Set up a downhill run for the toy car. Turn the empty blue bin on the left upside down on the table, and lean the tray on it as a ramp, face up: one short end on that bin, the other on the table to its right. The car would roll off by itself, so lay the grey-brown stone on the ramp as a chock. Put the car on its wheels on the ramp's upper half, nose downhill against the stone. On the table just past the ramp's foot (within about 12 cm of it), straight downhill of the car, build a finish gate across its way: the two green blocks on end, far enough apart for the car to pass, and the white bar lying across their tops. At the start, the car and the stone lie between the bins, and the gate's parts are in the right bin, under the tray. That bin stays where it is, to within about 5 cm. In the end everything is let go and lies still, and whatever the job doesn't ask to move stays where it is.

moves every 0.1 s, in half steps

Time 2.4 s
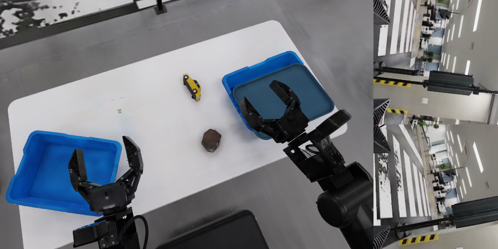C569 R545630332445499584582520554105e613625199 L454621296475486596596486523104e487627150

R517514493488500509495 L489516483500502487495
R535526485479500518495 L475534468500502477495
R547534483474502518491e547474487 L465548456498500471489e462480459
R547536483474502518493e561470495 L466550454498502470491e445478457
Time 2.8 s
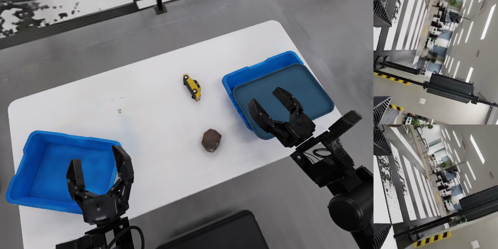C569 R552634329445504584578538549098e617622196 L448627289474489596592469522097e484624145

R533526486483498511495 L479540465499504480493
R534528487481500512493 L477540464499502478490
R541532485477500517494 L470544459499502472492e456476467
R534526487481500512495e537476496 L472540465497502478494e445476470
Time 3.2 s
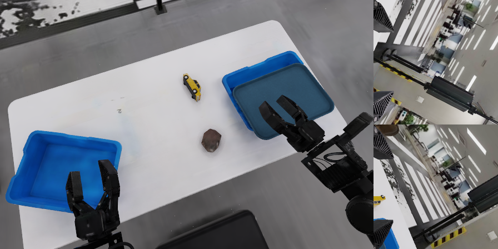C569 R559639327444510582573554543091e623618194 L443635282474494596586453520087e477620139

R536528488481500512493e542474500 L479540465497504480490
R538532484477500517494 L474544459499504472492
R534532487481500512495 L473540463497502478494
R534528487481500512493 L472538465497500478491e473478480
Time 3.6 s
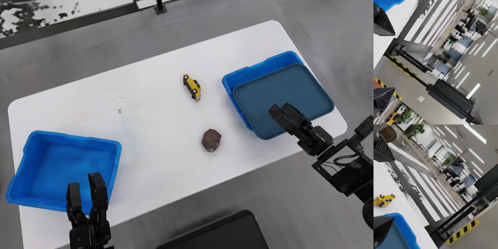C569 R566644324443515581566567534085e629614194 L438642275475499597576438519079e473616134

R540530484477500517494 L470544459499502472492e470476478
R536528488481500512495e526480499 L477540464499502478494
R536528488481500512493e527480501 L475540463497502478490
R540532483477500517494 L471544458499504472492
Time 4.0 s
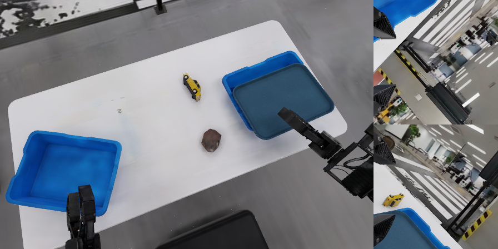C569 R572650321440520578556579523077e633611194 L433650267477503597563424517069e468612131

R537530486481500512500 L473538463497502480494
R536528488481500512493 L473540463497502480491
R540530484477500517494 L470542459499504472492
R536528488481502512495 L471540462497502478494
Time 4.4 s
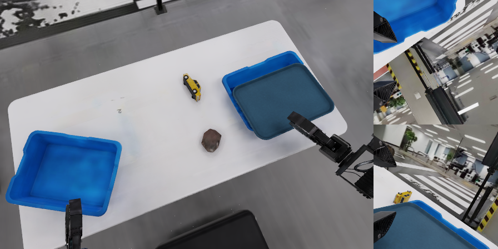C569 R580655319438524575547588511070e637608194 L427658260480507598549414516060e464608128

R536528488481500512493 L473538463499502478490
R540530484477500517494 L471542458499502472492
R538528488481500512495 L471538462497502480494
R537528486480500514492 L472538465497502478491
